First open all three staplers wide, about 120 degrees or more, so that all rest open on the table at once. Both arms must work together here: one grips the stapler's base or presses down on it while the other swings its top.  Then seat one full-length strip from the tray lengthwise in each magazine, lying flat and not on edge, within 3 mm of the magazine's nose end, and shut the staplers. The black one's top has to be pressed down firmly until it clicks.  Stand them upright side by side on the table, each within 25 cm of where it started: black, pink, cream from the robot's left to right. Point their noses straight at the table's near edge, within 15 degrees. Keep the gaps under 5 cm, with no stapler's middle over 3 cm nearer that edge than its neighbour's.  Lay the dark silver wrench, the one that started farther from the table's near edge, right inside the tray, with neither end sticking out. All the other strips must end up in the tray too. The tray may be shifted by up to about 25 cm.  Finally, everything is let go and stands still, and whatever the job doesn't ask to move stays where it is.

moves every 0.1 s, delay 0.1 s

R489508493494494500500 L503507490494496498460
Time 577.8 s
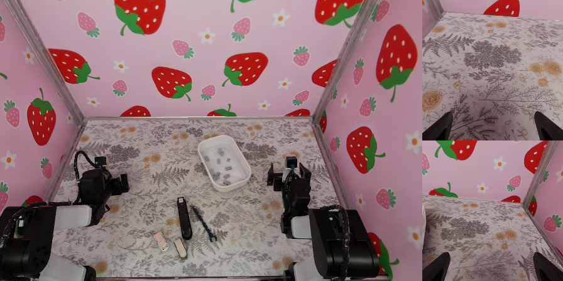C550 R565687377511518598599487492096 L401706376491553584599498511096

R479516486488488500500 L505514480487492496460
R471521477484483501500 L506518468482488495472
R467524472482481501500 L506516462480485495491
R474523478485485501500 L501510472485487497500
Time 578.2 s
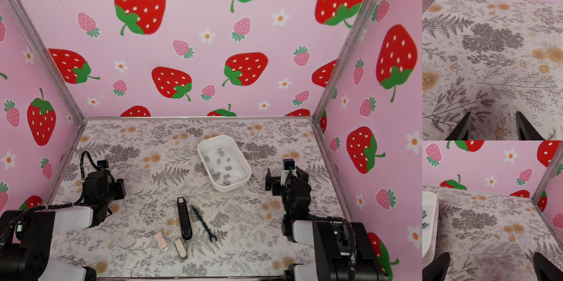C550 R560690373501526596599488502096 L404710370489563577598496517050

R474520477486485500500 L505506471485487497500
R473515475488484500500 L511499470486487497500
R473509474490484501500 L516494470487488496500
R471505473491483501500 L519491469487487496500
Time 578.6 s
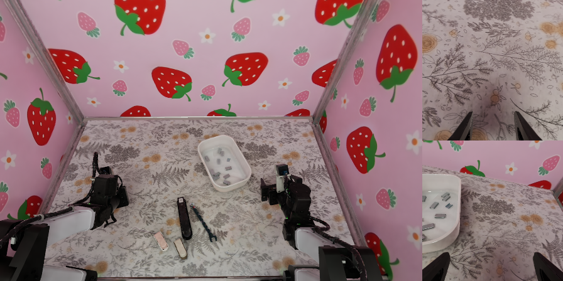C550 R553693367487537592598489518096 L409713360486575565596495526048

R469508471489482501500 L519493466485485496500
R472509473489484500500 L516494468486487496500
R471507473489483500500 L516494466485486496500
R471505473489483500500 L517494464484486496500
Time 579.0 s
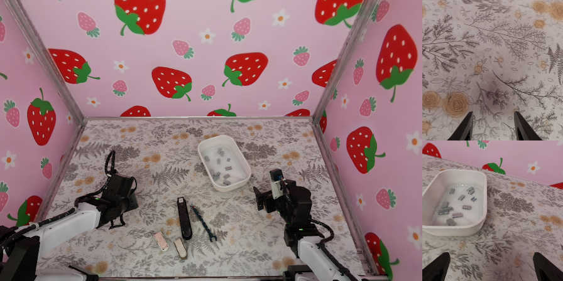C550 R545693359472542586594492534096 L418711352487583554594493534048

R474500477491484501500 L516493469486487497500
R472494478493484501500 L518494467485487497500
R471490478494483501500 L519497464483487496500
R473489480495484501500 L518499466483489497500
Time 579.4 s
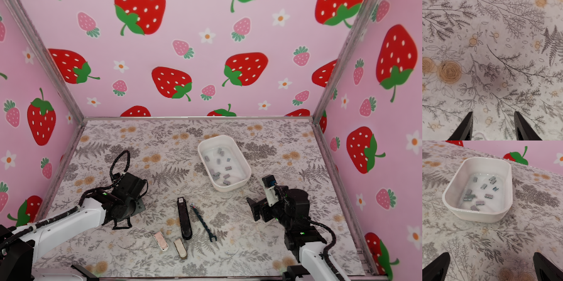C550 R537694352460550577587497548096 L426708345488590543590491543048

R474487483497485501500 L520499464482489496500
R473485484498485501500 L522499462480488496500
R475484487499486501500 L521499464482490496500
R478485488499487501500 L522498466483490496500
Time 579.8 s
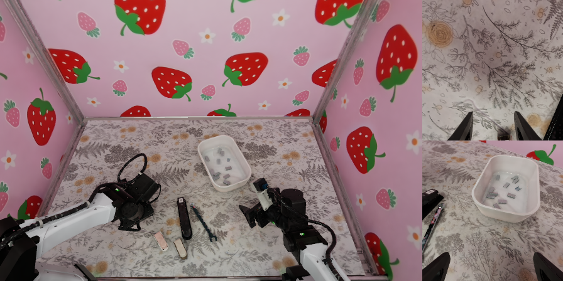C550 R528693345447553566578500563096 L437707336492596527585492552048

R481488489499489501500 L520498468484491497500
R482490489499490501500 L520498471485493497500
R486491492500492501500 L513498477487494499500
R492489497501495501500 L509500478489495500500
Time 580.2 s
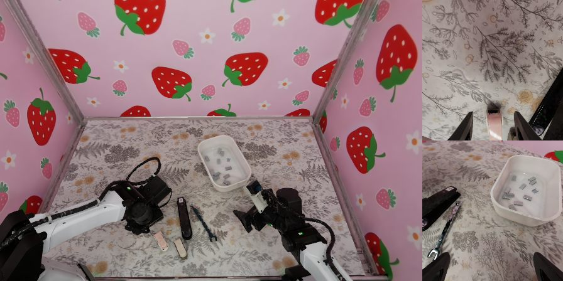C550 R524693342441554560572502569096 L444707330496598517582493557048

R495488500502497501500 L507501480490496501500
R496487501502498501500 L506501481490497501500
R496487502502498501500 L505500484491498501500
R496487502503498501500 L504500486492498502500
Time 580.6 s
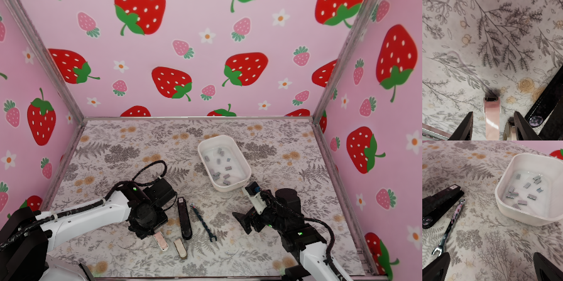C550 R523693341440555558571503570096 L448708326498599511580495560048

R497489502503498501500 L503500486493499502500
R498494500 L503500486493499502500
R499497500 L500499488494499503500
L500499489494499503500
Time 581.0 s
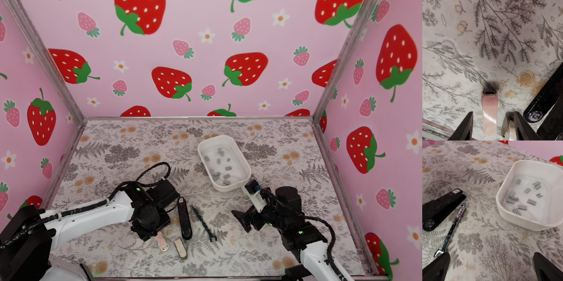C550 R522690342439553559570502572096 L451708324500600507580496560048

L499499489494499503500
L498499490494499503500
L496499491495499503500
L496498492496499504500
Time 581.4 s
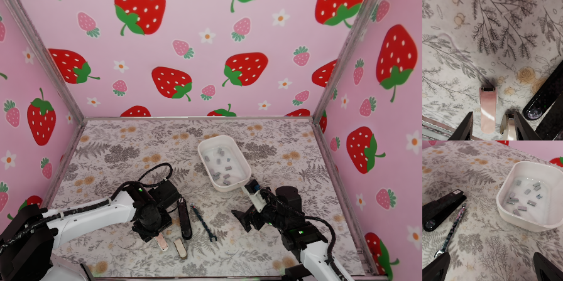C550 R522690342439553559570502572096 L452708324500600506579496561048

L495498492496500504500
L495498492496500504500
L495499493496500503500
L496500495497500503500
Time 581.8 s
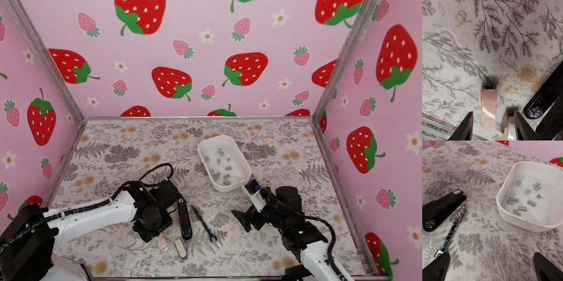C550 R522690342439553559570502572096 L451708323499600504579498561048

L497500496
hold
hold
hold
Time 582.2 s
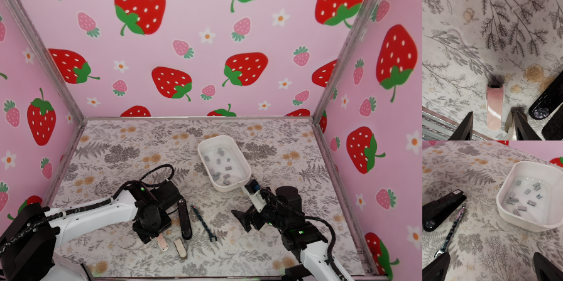C550 R522690342439553559570502572096 L451708322497600502579501561048

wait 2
L505505501497502495494
L509511501494504490494
L509516502492504489500
L505520502491504490500
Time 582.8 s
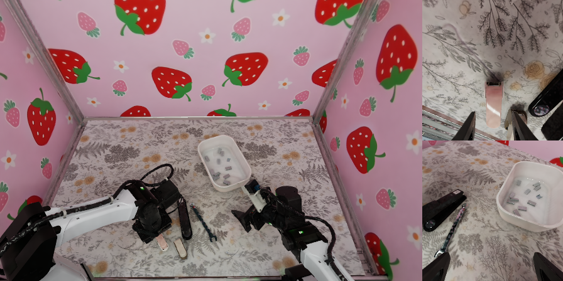C550 R522690342439553559570502572096 L452709321501600498580500561043

L502517499493504493500
L499515499494503495500
L498513499496502496500
L496514500496501497500
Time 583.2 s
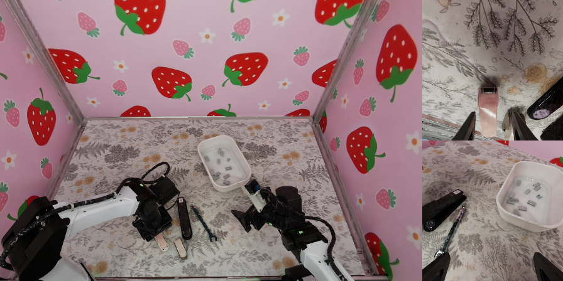C550 R522690342439553559570502572096 L453712322507599492580499560043

L494515499496500498500
L495512499497500499500
L496512498
L496513497498501500500
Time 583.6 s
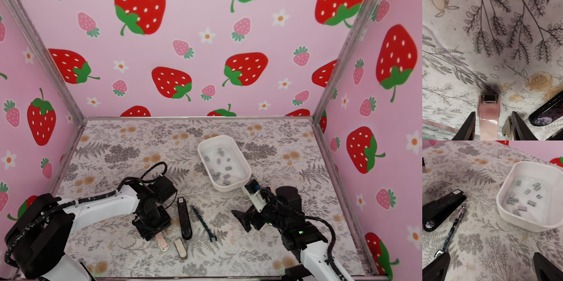C550 R522690342439553559570502572096 L452715323509599489579500561043

L495512496
L495510496
L496507497
L496506498
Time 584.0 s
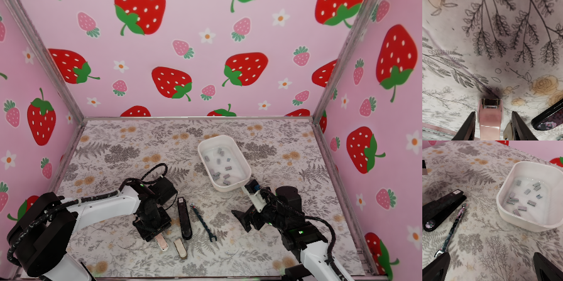C550 R522690342439553559570502572096 L452716323508599488579500561043

L496506498
L496506498
L497505498
L499503499
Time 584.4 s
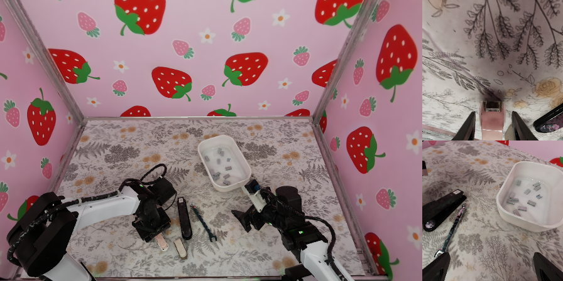C550 R522690342439553559570502572096 L451717322508599488579501561043

hold
hold
hold
hold
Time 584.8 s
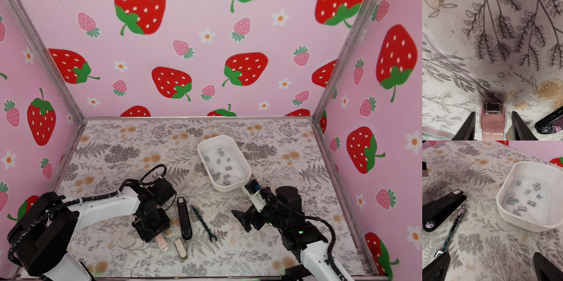C550 R522690342439553559570502572096 L451718322509599488580500560043

L499500499499500500475
L499500499500500500475
L499500499500500500488
L500500499500500501491
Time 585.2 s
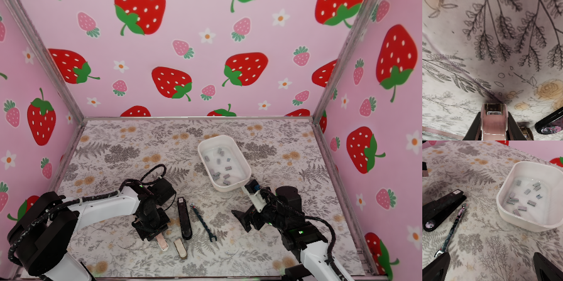C550 R522690342439553559570502572096 L451718322509599487580500560027

L499500499500500501491
L499500500500500501491
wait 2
L496487495498501502490
L491473489495501504490
L487460485493501505490
L490460489495501504490
